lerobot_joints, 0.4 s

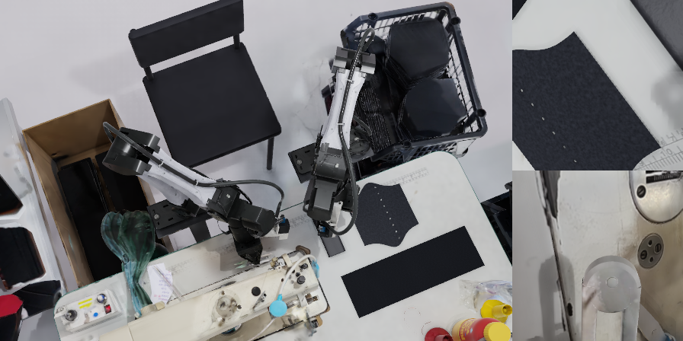R joints 45 58 22 -24 23 -45, 206 -95 528, 59 6 -80, 80 -11 59, 21. L joints -35 62 44 -66 -25 8, 184 169 593, 34 28 -90, -58 -69 -43, 33. Camera 449 -188 2189, -27 11 -96, 37 93 0
{"right_j1.pos": 44.9, "right_j2.pos": 57.8, "right_j3.pos": 21.7, "right_j4.pos": -24.1, "right_j5.pos": 22.6, "right_j6.pos": -45.5, "right_grip.pos": 22, "left_j1.pos": -35.5, "left_j2.pos": 61.5, "left_j3.pos": 44.4, "left_j4.pos": -65.9, "left_j5.pos": -24.8, "left_j6.pos": 7.9, "left_grip.pos": 36}

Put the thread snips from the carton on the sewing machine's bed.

{"right_j1.pos": 41.2, "right_j2.pos": 68.5, "right_j3.pos": 15.9, "right_j4.pos": -3.7, "right_j5.pos": 21.3, "right_j6.pos": -57.8, "right_grip.pos": 0, "left_j1.pos": -35.5, "left_j2.pos": 61.5, "left_j3.pos": 44.4, "left_j4.pos": -65.9, "left_j5.pos": -24.8, "left_j6.pos": 7.9, "left_grip.pos": 38}
